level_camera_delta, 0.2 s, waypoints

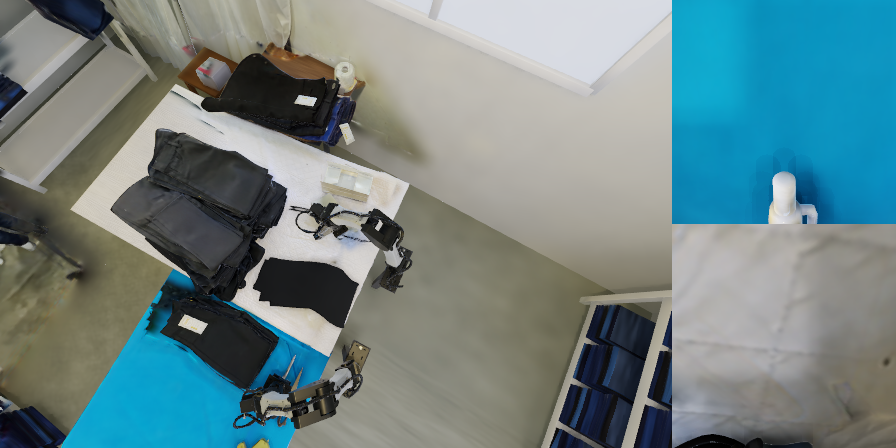R 15 1344 390, 18 98 9, -48 1 88, 46. L -221 1373 -254, 8 99 15, -89 0 45, 29. Camera 1364, 0 96 29, 100 0 0

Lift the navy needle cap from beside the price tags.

R503509496501501501501 L510440510496509498501
